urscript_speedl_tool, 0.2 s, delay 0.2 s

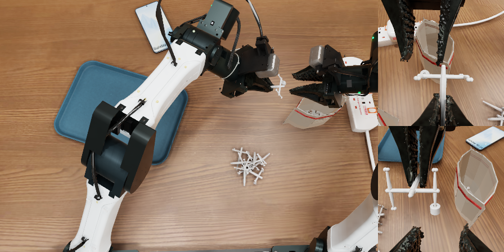R 243 734 349, -82 54 20, 24 0 97, 28. L 172 731 342, 83 52 -21, -22 -3 -97, 4. Camera 900, 0 95 32, 100 0 0

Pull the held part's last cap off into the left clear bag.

speedl(in_tool([-0.001, -0.005, 0.035, 0.01, -0.01, -0.01]), a=5) # right
rq_move(173) # right
speedl(in_tool([0.000, 0.000, 0.000, 0.00, 0.00, 0.00]), a=5) # left
rq_move(255) # left
